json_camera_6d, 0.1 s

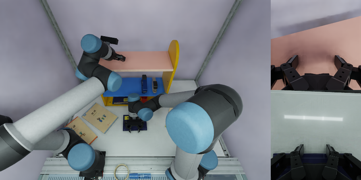R -7 298 889, 1 88 48, -100 2 -1, 50. L -117 -202 776, 24 -4 97, 94 25 -22, 78. Camera 898, -1 -64 -77
{"right": {"position": [-0.007, 0.298, 0.889], "rotation": [0.023, 0.477, -0.879, -1.000, 0.022, -0.015], "gripper": 0.050}, "left": {"position": [-0.117, -0.202, 0.776], "rotation": [0.236, -0.967, -0.092, 0.943, 0.251, -0.221], "gripper": 0.078}}

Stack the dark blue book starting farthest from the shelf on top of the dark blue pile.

{"right": {"position": [-0.013, 0.285, 0.901], "rotation": [-0.004, 0.477, -0.879, -1.000, 0.000, 0.004], "gripper": 0.050}, "left": {"position": [-0.117, -0.194, 0.782], "rotation": [0.246, -0.967, -0.072, 0.941, 0.256, -0.221], "gripper": 0.078}}
